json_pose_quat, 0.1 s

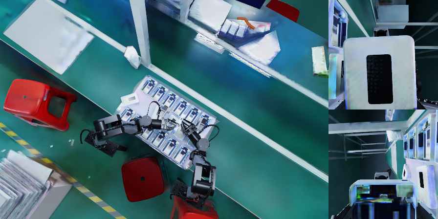R 344 -65 127, 42 91 -2, -5 0 -100, 67. L 304 -51 129, 42 -91 -1, 0 -1 100, 68. Camera 113 -71 1317, 20 11 -97, 49 -87 0
{"right": {"position": [0.344, -0.065, 0.127], "rotation": [0.686, -0.695, 0.169, -0.134], "gripper": 0.067}, "left": {"position": [0.304, -0.051, 0.129], "rotation": [0.686, 0.695, 0.152, 0.151], "gripper": 0.068}}

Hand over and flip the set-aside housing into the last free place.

{"right": {"position": [0.346, -0.066, 0.128], "rotation": [0.685, -0.696, 0.164, -0.141], "gripper": 0.061}, "left": {"position": [0.304, -0.050, 0.129], "rotation": [0.686, 0.695, 0.152, 0.152], "gripper": 0.061}}
